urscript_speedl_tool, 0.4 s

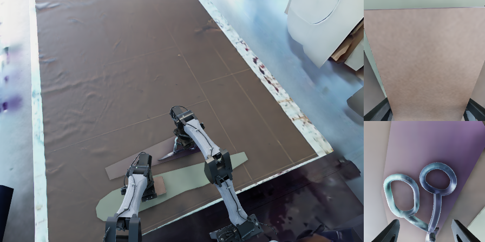R 11 995 449, -1 100 2, 51 2 -86, 69. L -159 1019 214, 2 100 -2, -29 2 96, 86. Camera 1063, 0 86 50, 100 0 0

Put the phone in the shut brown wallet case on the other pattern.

speedl(in_tool([0.000, 0.000, 0.000, 0.00, 0.00, 0.00]), a=5) # right
rq_move(62) # right
speedl(in_tool([0.000, 0.000, 0.001, 0.00, -0.02, 0.00]), a=5) # left
rq_move(35) # left
